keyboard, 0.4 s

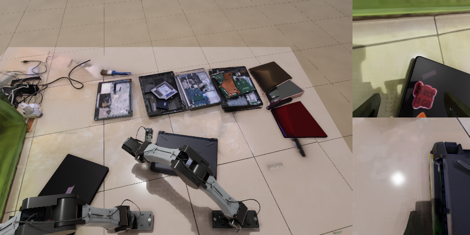R -136 931 454, 9 77 64, 99 -2 -11, 0. L -623 880 53, -42 87 25, 0 -28 96, 86. Camera 948, 0 82 57, 100 0 0

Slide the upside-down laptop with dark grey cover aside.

L> a15 f2 w8 e7 x1
